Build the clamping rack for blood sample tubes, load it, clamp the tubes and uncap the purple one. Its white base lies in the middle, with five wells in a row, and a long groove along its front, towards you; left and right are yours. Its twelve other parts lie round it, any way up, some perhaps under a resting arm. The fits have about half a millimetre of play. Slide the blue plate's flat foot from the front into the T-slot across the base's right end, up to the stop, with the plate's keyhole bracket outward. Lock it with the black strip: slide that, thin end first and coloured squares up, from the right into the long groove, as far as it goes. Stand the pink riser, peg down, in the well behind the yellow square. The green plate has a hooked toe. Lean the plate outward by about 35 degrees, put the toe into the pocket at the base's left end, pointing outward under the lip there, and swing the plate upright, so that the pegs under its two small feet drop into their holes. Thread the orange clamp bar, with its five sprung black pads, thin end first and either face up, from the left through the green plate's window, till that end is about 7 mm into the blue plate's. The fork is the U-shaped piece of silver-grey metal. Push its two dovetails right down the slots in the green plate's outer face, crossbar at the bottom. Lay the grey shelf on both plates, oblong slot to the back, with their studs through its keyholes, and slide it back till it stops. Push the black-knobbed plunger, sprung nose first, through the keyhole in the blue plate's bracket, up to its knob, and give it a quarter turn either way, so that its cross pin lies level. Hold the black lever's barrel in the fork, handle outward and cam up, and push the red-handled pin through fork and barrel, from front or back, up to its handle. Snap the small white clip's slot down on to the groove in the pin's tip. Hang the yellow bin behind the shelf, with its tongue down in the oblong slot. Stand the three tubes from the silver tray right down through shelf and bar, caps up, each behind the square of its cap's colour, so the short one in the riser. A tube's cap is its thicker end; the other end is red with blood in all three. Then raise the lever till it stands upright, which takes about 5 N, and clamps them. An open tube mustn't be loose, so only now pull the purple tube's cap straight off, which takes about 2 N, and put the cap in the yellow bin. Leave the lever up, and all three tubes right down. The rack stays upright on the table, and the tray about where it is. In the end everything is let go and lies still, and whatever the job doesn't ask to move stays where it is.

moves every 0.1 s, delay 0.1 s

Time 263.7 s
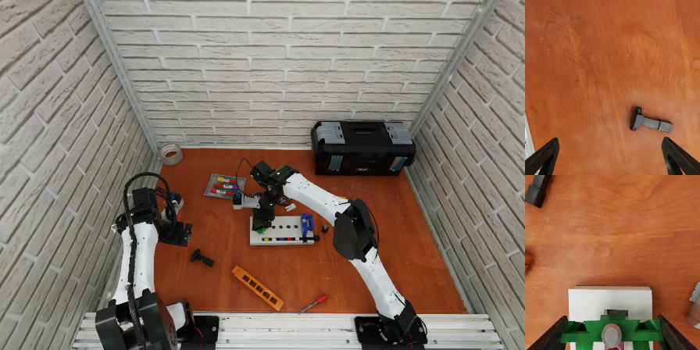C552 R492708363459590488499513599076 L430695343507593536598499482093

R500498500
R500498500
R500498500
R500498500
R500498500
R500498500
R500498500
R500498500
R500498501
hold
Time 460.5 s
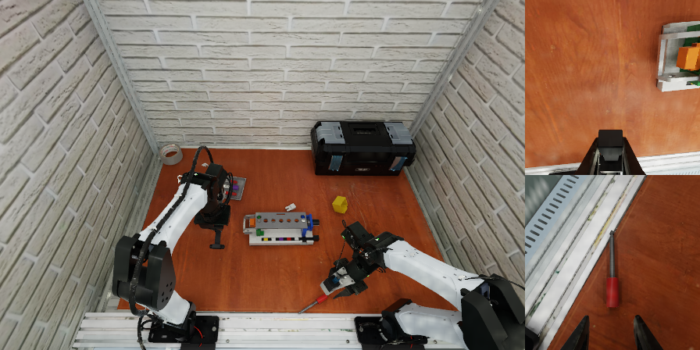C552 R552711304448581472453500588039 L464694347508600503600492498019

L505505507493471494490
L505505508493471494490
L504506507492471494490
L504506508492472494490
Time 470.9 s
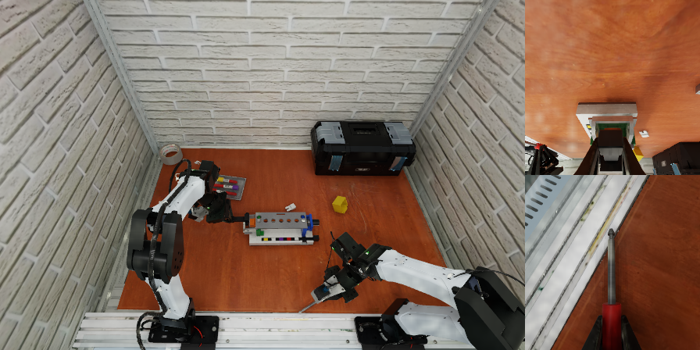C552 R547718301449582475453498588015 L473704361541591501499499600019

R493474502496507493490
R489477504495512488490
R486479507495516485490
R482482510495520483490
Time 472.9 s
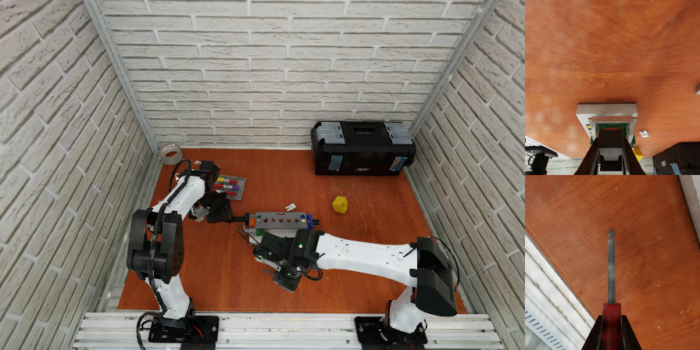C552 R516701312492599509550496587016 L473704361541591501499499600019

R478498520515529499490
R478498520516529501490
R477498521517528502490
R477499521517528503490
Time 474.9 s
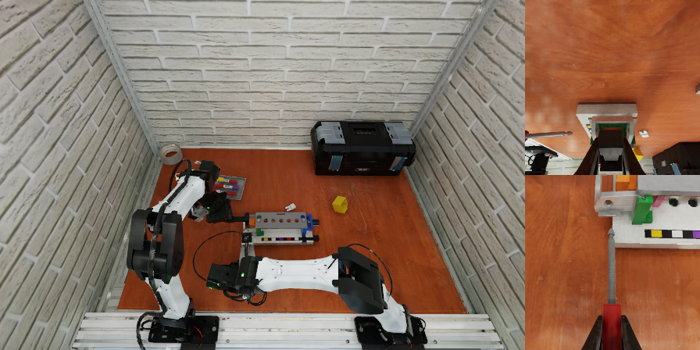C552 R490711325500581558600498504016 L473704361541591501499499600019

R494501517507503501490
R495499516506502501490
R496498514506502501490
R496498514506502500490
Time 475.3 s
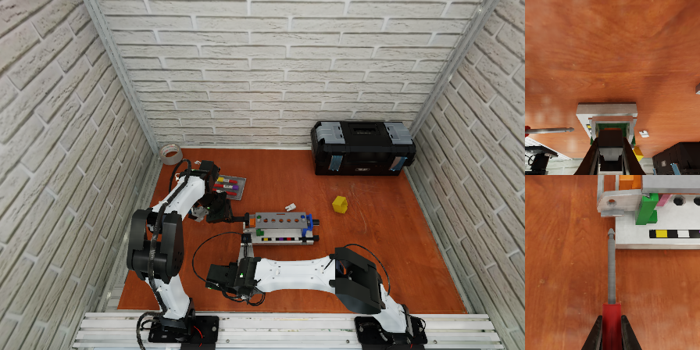C552 R488712326499581559600499503016 L473704361541591501499499600019

R497498513506502500490
R498498512506502500490
R498498512506502500490
R498498512506502499490
R498498512506502499490
R498498512506502499490
R498498513506502499490
R498498513506502499490
R498499512506502499490
R498498512506502499490
R498498512506502499490
R498498513506502499490
R498498513506502499490
R498499512506502499490
R498498512506502499490
R498499512506502499490
R498499512506502499490
R498498512506502499490
R498499512506502499490
R499498513506502499490
R499498513506502499490
R498498513506502499490
R498498512506502499490
R498498512506502499490
R498498512506502499490
R498498512505502499490
R498498512505502499490
R499499510505501499490
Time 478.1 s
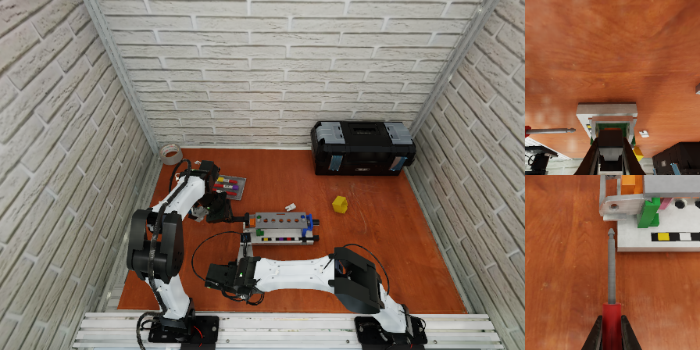C552 R488711327498580560600500503016 L473704361541591501499499600019

R500499509504501499490
R500499509504501499490
R500499508504501499490
R500499508504501499490
R501499508504501499490
R500499508504501499490
R500499508504501499490
R500500508504501499490
R500500508504501499490
R500500508503501499490
R500500505
R500500503501500500490
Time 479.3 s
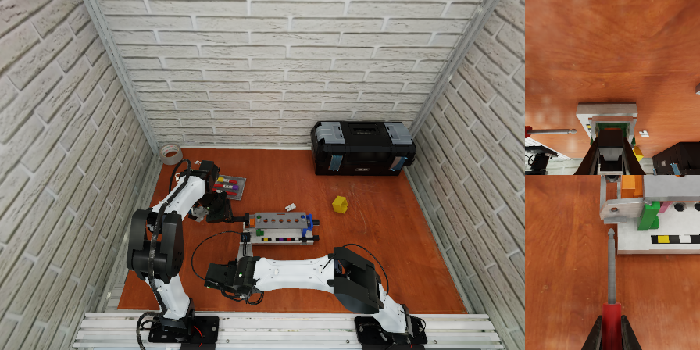C552 R488711327499579561600500503016 L473704361541591501499499600019

R499500500
R499500499499500500490
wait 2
R499500503501501500490
R500499506
R500499508503501500490
R500499511504501500490
R500499509504501500490
R500499508504501499490
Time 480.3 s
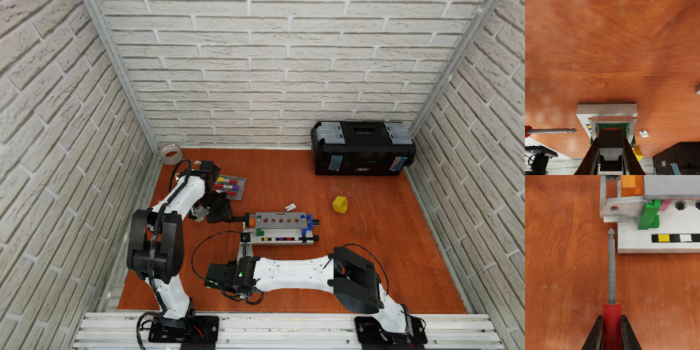C552 R488711327499579561600500502016 L473704361541591501499499600019

R501499508504501499490
R501499508504501499490
R501499507504501499490
R501499507504501499490
R501499507504501499490
R501500507504501499490
R501500507504501499490
R500500506503501499490
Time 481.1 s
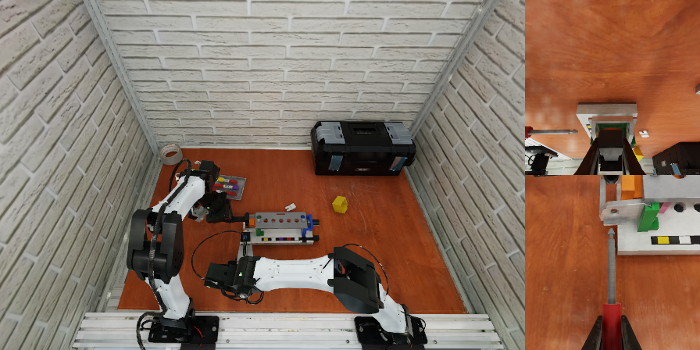C552 R488711327499579562600500502016 L473704361541591501499499600019

R500501506
R500501505
R500500505
R500500505
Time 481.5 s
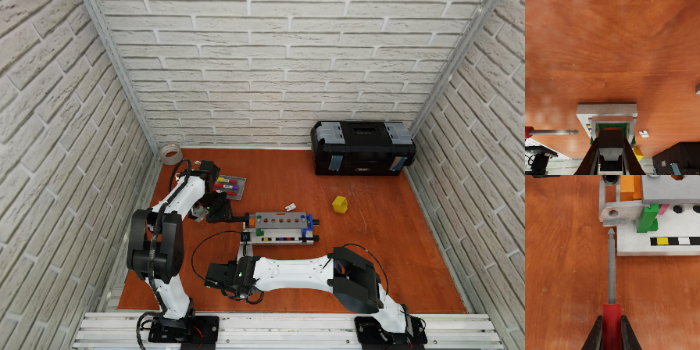C552 R488711328499578562600500502016 L473704361541591501499499600019

R500500505
R500500505
R500500505
R500500505
R500500505
R499499503
R498499502
R498498501
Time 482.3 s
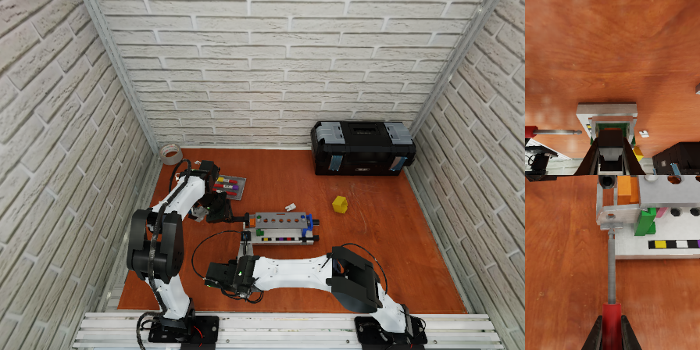C552 R488711329500578563600499501016 L473704361541591501499499600019

R498499500
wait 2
L499503501
L499506501
L499506501
L498509501500499499490
L498510502
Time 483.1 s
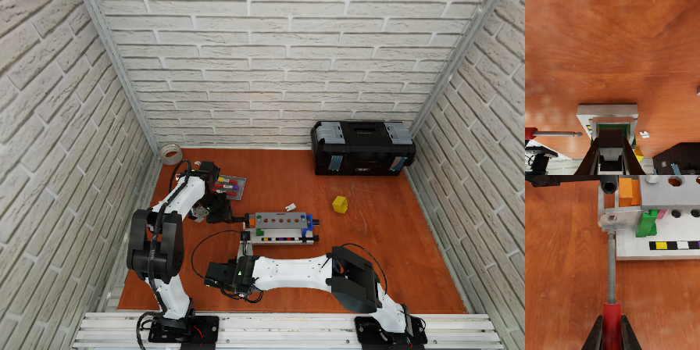C552 R488711329500577563600499501016 L473704361541591501499500600019

L498509502
L500506502
L501505503
L500504502
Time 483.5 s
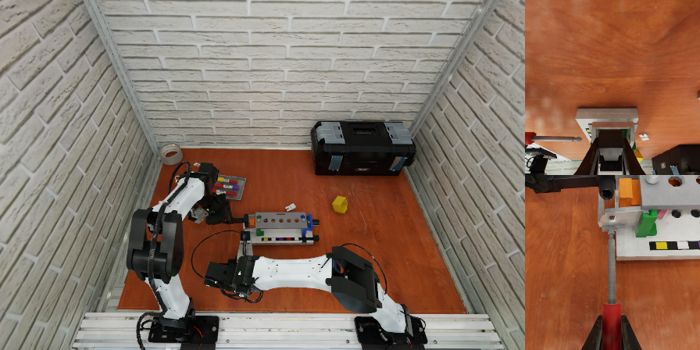C552 R488711329500577563600499501016 L472706361541591502498499600019

L500504501
L500504501
L500504501
L501504501
L501504501
L500504501
L500504501
L500504501
L500504501
L500504501
L500504501
L501504500
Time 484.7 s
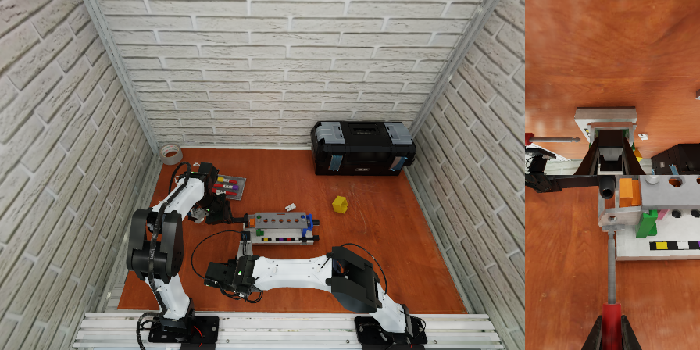C552 R488711329500577563600499501016 L472706361541591502498499600019

L501503500
L500503500
L500503499
L500503499
L500503499
L500503500
L500503500
L500503500
L500503500
L500502500
L500502500
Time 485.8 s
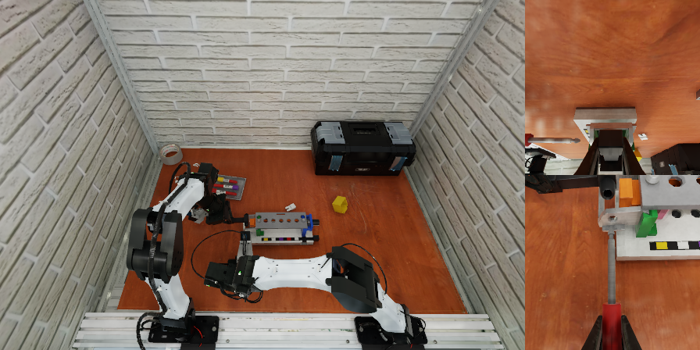C552 R488711329500577563600499501016 L472707361541591502497499600019

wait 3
L500502500
L500504501
L500504500
L500503500
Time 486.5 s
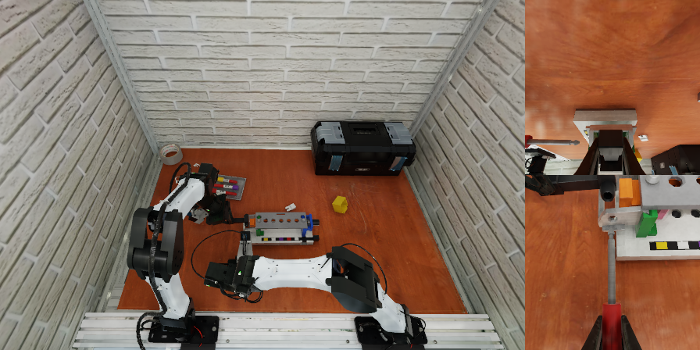C552 R488711329500577563600499501016 L472707361541591502497499600019

hold
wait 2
L500503500
L500505499
L500505499
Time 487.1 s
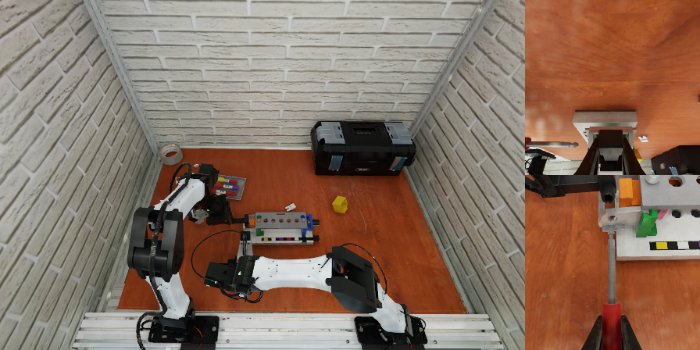C552 R488711329500577563600499501016 L472708361541591502497499600019

L500503499
hold
hold
hold
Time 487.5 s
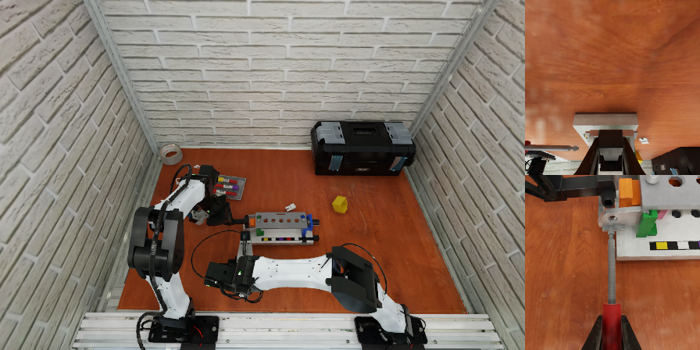C552 R488711329500577563600499501016 L472709361541591502498499600019

hold
L500502500
L500504500499500500490
L500504500
L500503500
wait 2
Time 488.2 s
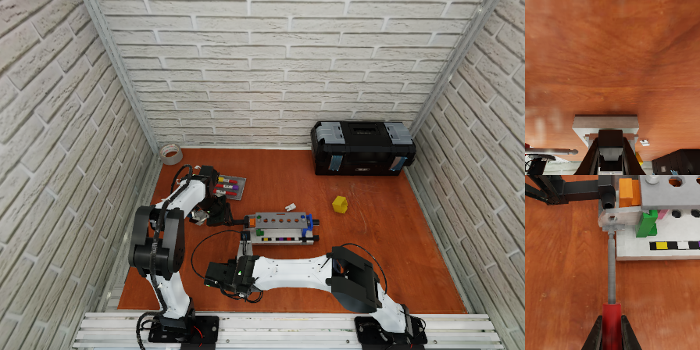C552 R488711329500577563600499501016 L472710361541591501498500600019

hold
L500501500
L501503500499500499490
L501504500
L502505500
L502505500
L502505500
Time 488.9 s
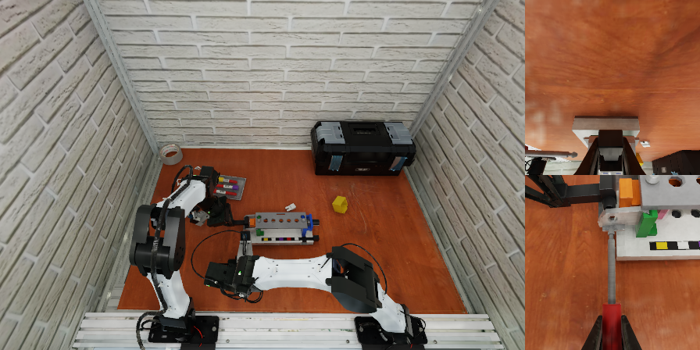C552 R488711329500577563600499501016 L472711361542591500498501600019

L502504500
L502502500
L502501500
hold
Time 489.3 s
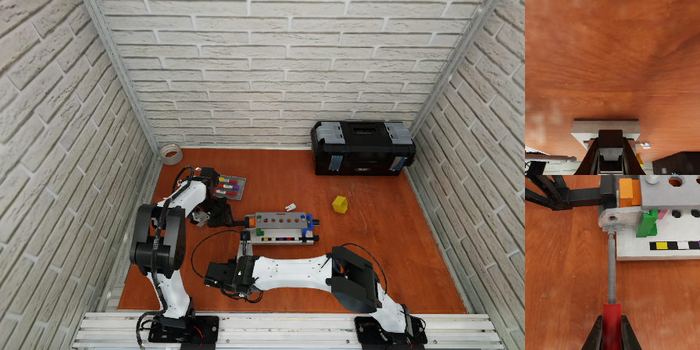C552 R488711329500577563600499501016 L472712361542591500498501600019

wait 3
R500500503499500500490
R500501506498500501490
R499501506
R499501504
R499501500497499500490
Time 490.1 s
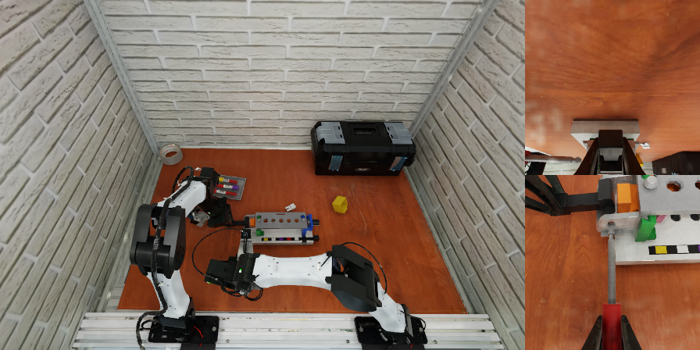C552 R488711331500577564600500500016 L472712361542591500498501600019

R498501498497498500490
R498501497497498500490
R498502496497498500490
R498502496497498500490
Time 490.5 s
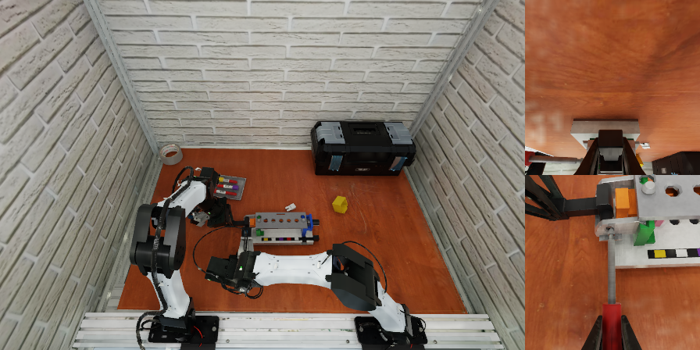C552 R488711332501577564600500500016 L472712361542591500497501600019

R498502496497498500490
R498502496497499501490
R498502497497499501490
R498502497497499501490
R498502496497499501490
R498502496497499500490
R499502496497499500490
R499502496497499500490
R500503496497499500490
R500503496497499500490
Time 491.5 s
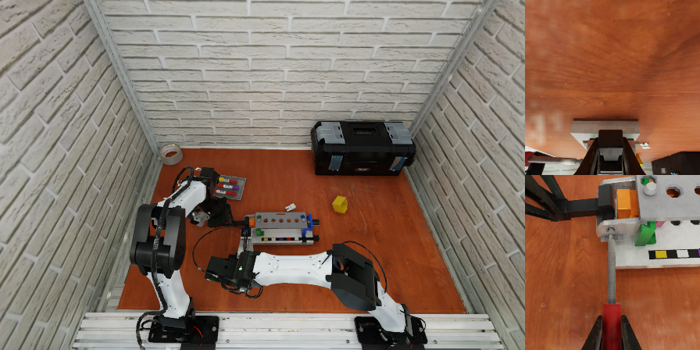C552 R488711332500577564600500500016 L473712361542591500497501600019

R500503496497499500490
R500503496497499500490
R500503496497499500490
R500502497497499500490
R500502497
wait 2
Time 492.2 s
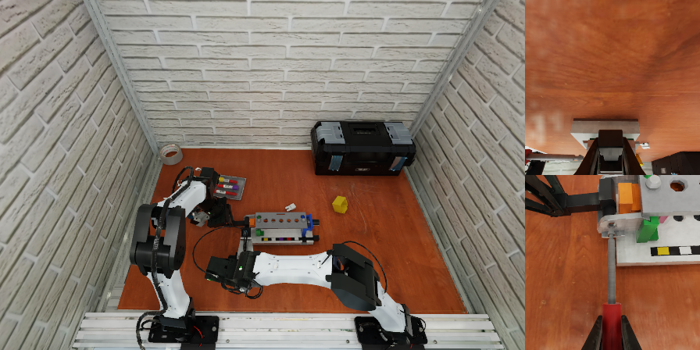C552 R488711331500578562600500500016 L473712361542591500497501600019

hold
hold
R501500502
R501499504
R501499503
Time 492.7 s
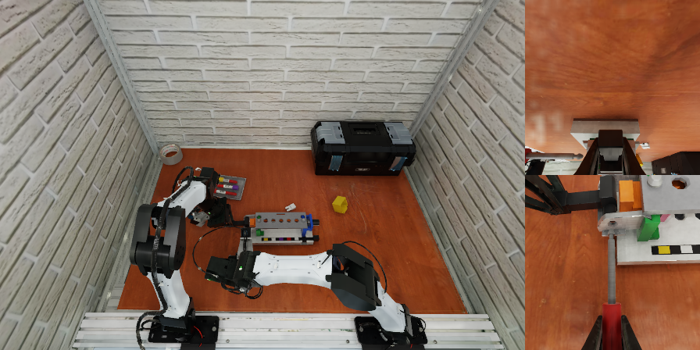C552 R487712331499579562600500501016 L473712361542591500497501600019

R500499502
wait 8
R499499503
R499498505
R499498505
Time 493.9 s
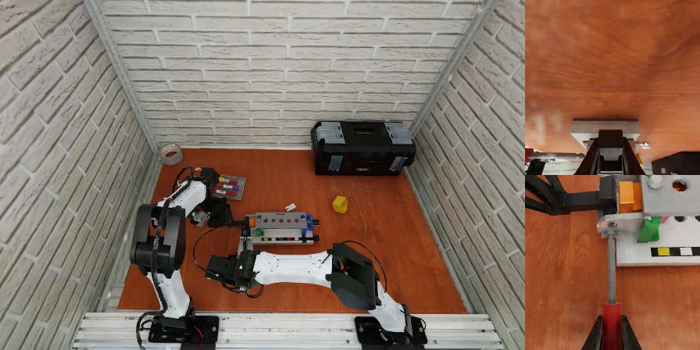C552 R488712332500579561600499501016 L473712361542591500497501600019

R499498503
R498498501
R497498500
R497498500
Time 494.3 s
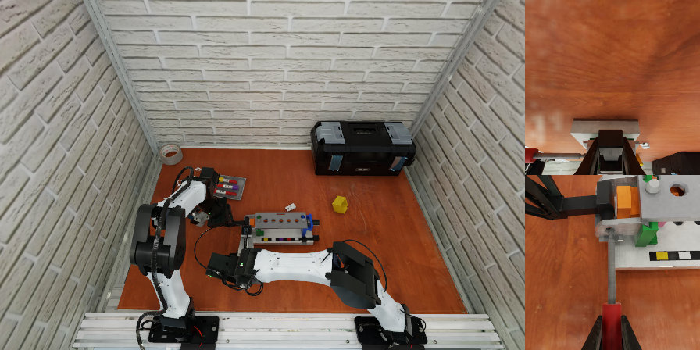C552 R488712333500579561600499501016 L473712361542591500497501600019

R497498500
R497498500
R498498500
R498499500
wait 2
R499500501
R499500503
R499500502
R499500502
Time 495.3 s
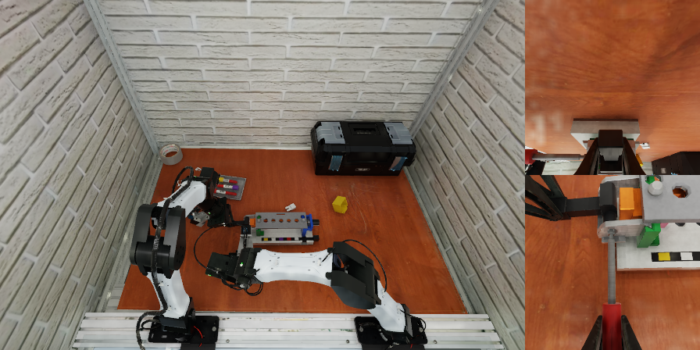C552 R488711333499579561600500501016 L473712361542591500497501600019

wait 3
R499500503
R499500504
R500500504
R500501503
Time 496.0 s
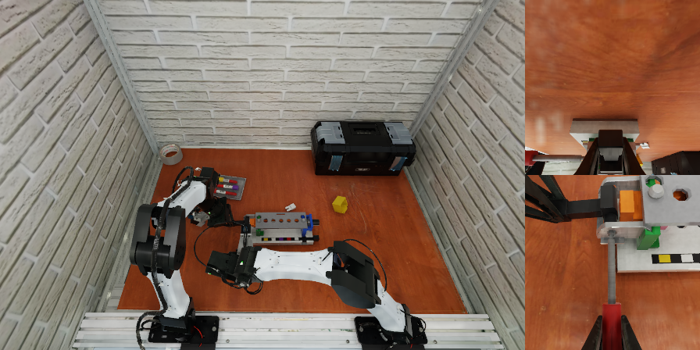C552 R488711334499579561600500501016 L473712361542591501497501600019

R499501502
hold
hold
hold
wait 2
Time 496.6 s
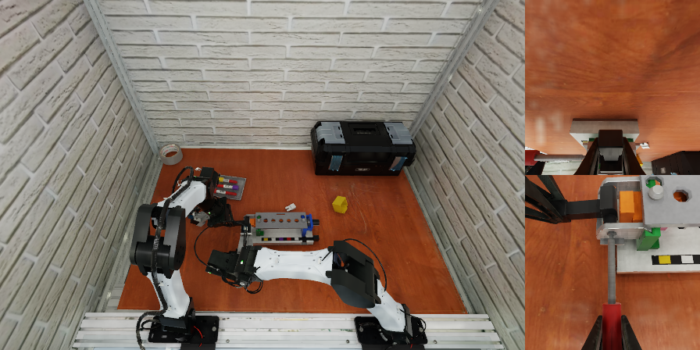C552 R488711334499579561600500501016 L473712361542591501497501600019

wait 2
R500500502
R500500503
R500499504499500500490
R499499505
R499499505
R499499504498500500490
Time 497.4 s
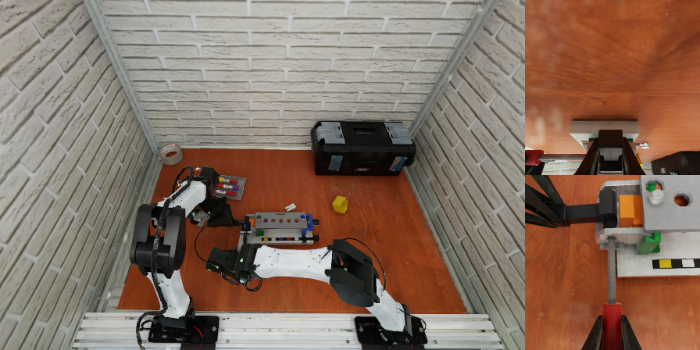C552 R487711336500579561600500501016 L473712361542591501497501600019

R500500503
R500500502
R501500502
hold
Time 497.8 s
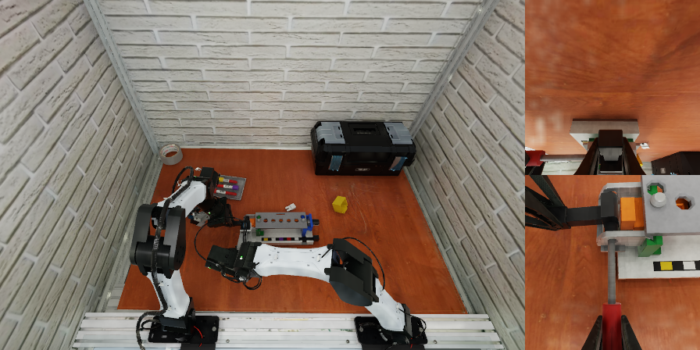C552 R487711336500580560600500501016 L472712361542591501497501600019

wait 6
R500500503
R500500505500500500490
R500500508
R500500511500500499490
R500500512
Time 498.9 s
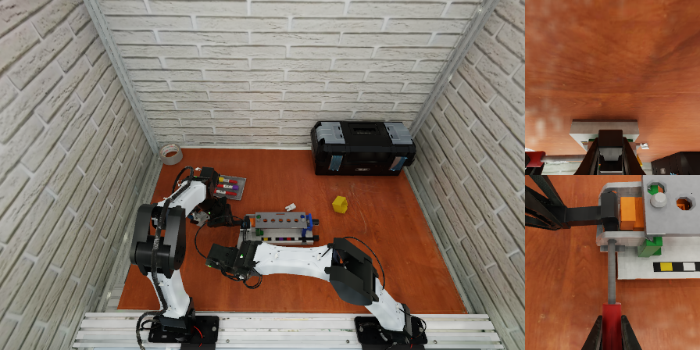C552 R487711337500581559600499502016 L472713362542591501497500600019

R500501513 L500499498
R500501510 L500500498
R500501510 L500500497
R500501512 L500500497
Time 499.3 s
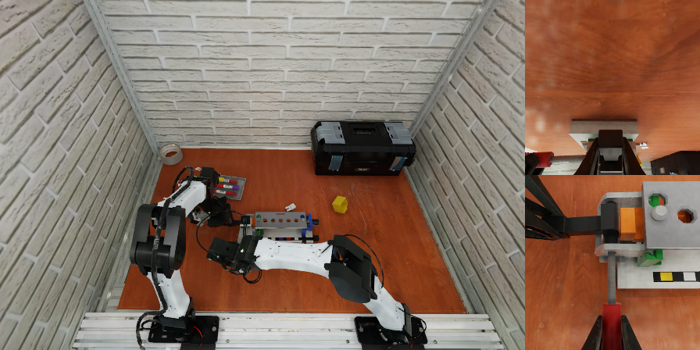C552 R487711340500581558600499502016 L473712362542591501497500600019

R500501513 L500500498
R499501514 L500500497
R499501517 L500499497
R500500500500500500490 L500499496
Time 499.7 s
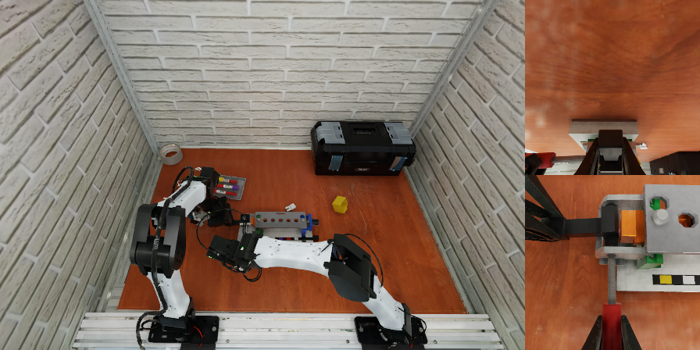C552 R487711341500582558600498503016 L472713362542591502496500600019

R500500500 L501499496
L501499495
L501499495
R500500502501502501490 L501499495
R499501504502503502490 L501499495
R499501507503504502490 L501499495
R499501510504504503490 L501499495
R498501512505505503490 L501500496
R498501515505505503490 L500499496
R498501518505505503490 L501499496
R498501520505505503490 L501499496
R499501522505505503490 L501499496
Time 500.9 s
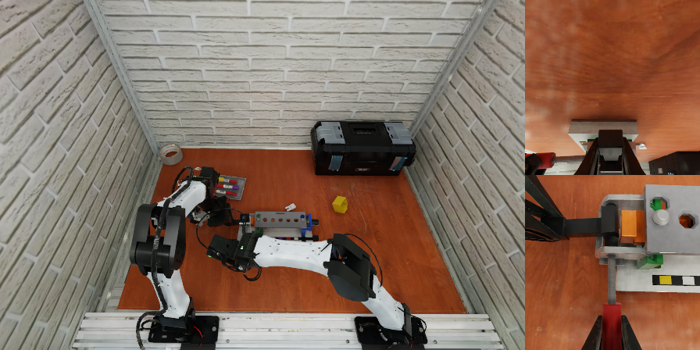C552 R487711341500582558600497503016 L472713362542591502496500600019

R499500525505505503490 L501499495
R499500526505505504490 L501499495
R500500500500500500490 L501499494
R500500500 L501499494
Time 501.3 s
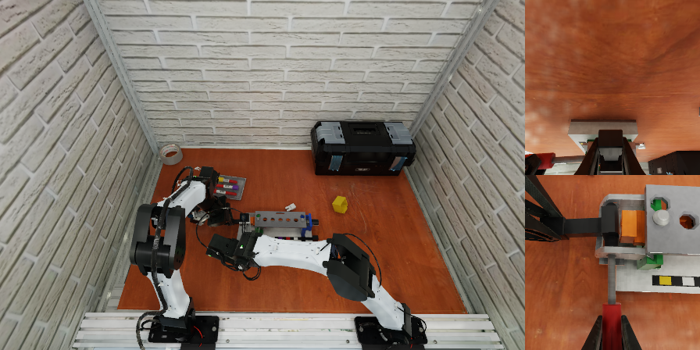C552 R487711342501582558600497503016 L472713363542591503495499600019

R501500500 L501499493
L501500493
L501499494
R500500501 L501499494
R500500500501502501490 L501499495498502500490
R499500500502503501490 L501499496
R499501500503503502490 L501499497499503500490
R498501500503504502490 L501499497
R498501500504504502490 L501499498500503500514
R498501500504504502490 L501499498500503500508
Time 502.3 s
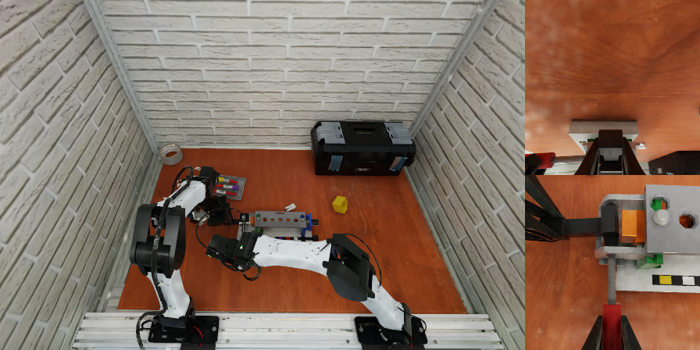C552 R487711342501581558600497503016 L472712363542591503496499600019

R498501500504504502490 L501499498499502500507
R498500499504504501490 L502499503
R498499499504503501490 L502499502
R498499499504503501490 L502499502
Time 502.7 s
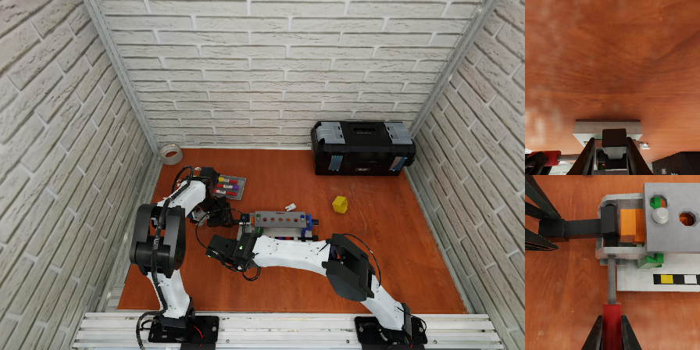C552 R487711342501581558600499501016 L472712362541591501498500600027

R498499500504502501490 L501499502
R498499499504502501490 L501499502
R498499500504502500490 L501499502
R498499500504502500490 L501499502
R498499499504502500490 L501499502
R499499499504502501490 L501500502
R499499499504502501490 L501500502
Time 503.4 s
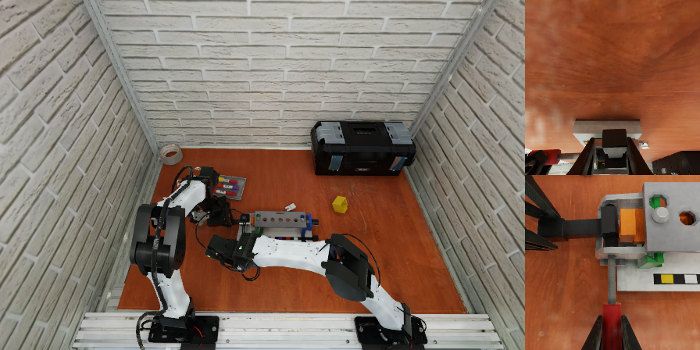C552 R487711342501581558600499500016 L472712362541591501498500600027

R499499499504502500490 L501500502
R499499499504502500490 L501500502
R499499499504502500490 L501500502
R499499499504502500490 L501500502
R499499499504502500490 L501500502
R500499501504502500490
R500498501503502500490
R500498501
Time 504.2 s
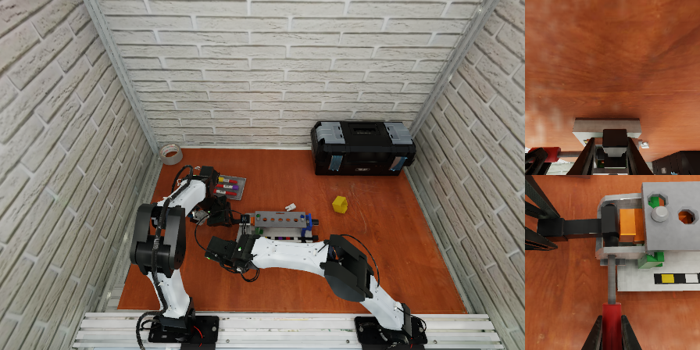C552 R486712342502580560600499499016 L472712362542591501498500600027

R501498501
R501498501
R501497501
R501497501
R501498501
R501497501
R501498500
R500498500
R500498500
R501498501
R501498502 L500501500501500500518
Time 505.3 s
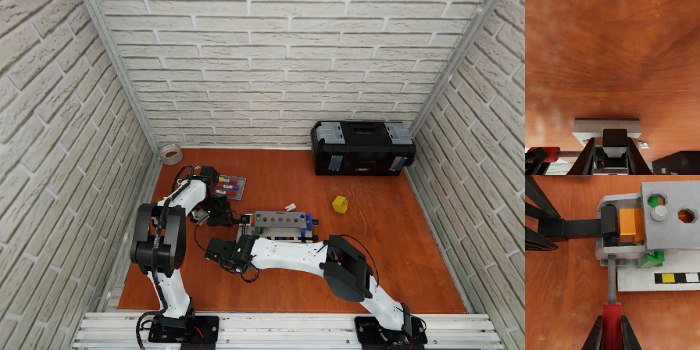C552 R486712342502580560600500498016 L472712362542591501498500600027

R501498503 L500501500501500500518
R501499505 L500501500501500501511
R500500506500500500490
R500500508
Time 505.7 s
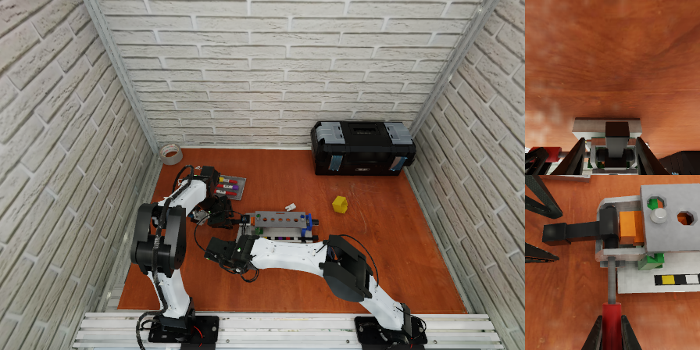C552 R486712343502579561600500497016 L473712362542591500499500600045

R501499509 L498501501
R501499506 L497501501
R501499505 L497501501
R501499505 L497501501
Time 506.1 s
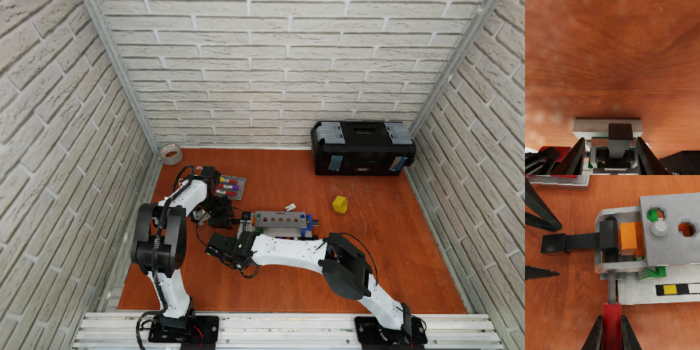C552 R486712346502579562600502495016 L473712362542591500499500600045

R501499503499498498490 L497501501
R501499505 L497501501
R501499505499498498490 L497500502
R501499504499497498490 L498500503
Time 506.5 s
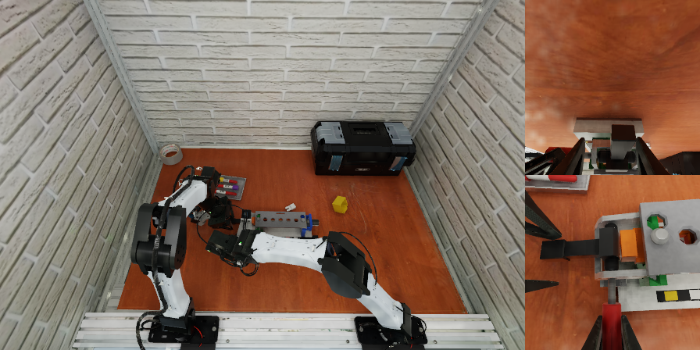C552 R486712347502578562600502494016 L473712361541591500499501600045

R501499505499497498490 L498499503
R501499505499497498490 L499499503
R501499504498497498490 L498499503
R501499505498498498490 L499499503
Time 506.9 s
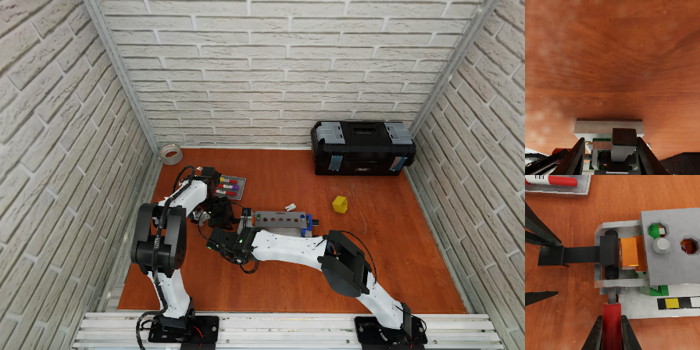C552 R486712349502578562600502495016 L473712361541591500499501600045

R501499507 L498499503
R501499506 L499499503
R501499509 L498499503
R501499510 L499499503
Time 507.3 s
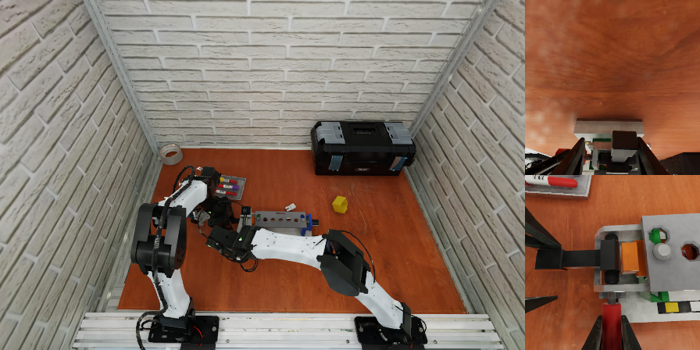C552 R486712350503578562600500495016 L473712361541591500499501600045

R501500507 L499499503
R501500505 L499499503
R501500505 L498499503
R501500504 L498499503
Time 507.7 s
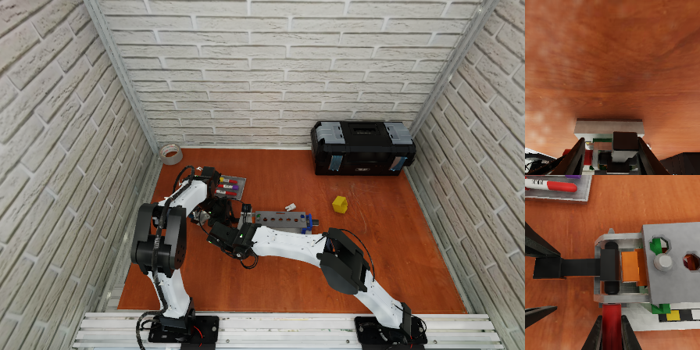C552 R486711353503578562600501495016 L473712362541591500499501600045

R501500503 L499499502
R501500502 L499499502
R501500502 L499499502
R501499502 L499499502
R501499502 L499499502
R501499502 L499499502
